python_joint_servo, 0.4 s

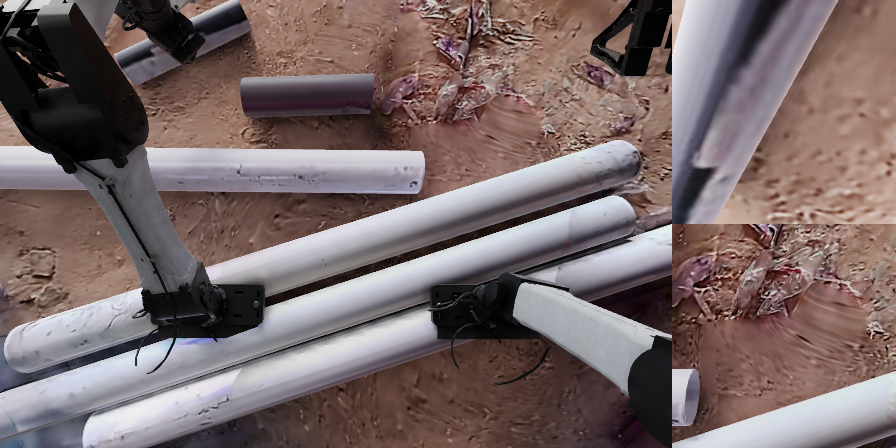R joints -12 77 101 -85 -6 -11, 275 -289 411, 50 1 -87, 2 -100 0, 94. L joints 7 136 115 -57 -14 42, 503 352 126, 18 27 -95, -53 -78 -32, 94. Camera 47 22 696, 17 0 -99, 0 -100 0
right.servo_j([-0.206, 1.343, 1.771, -1.488, -0.109, -0.199])
right.gripper.move(0.094)
left.servo_j([0.119, 2.365, 2.014, -0.999, -0.239, 0.737])
left.gripper.move(0.094)

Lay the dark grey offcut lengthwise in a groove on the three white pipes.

right.gripper.move(0.095)
left.servo_j([0.151, 2.515, 2.276, -1.028, -0.121, 1.242])
left.gripper.move(0.095)
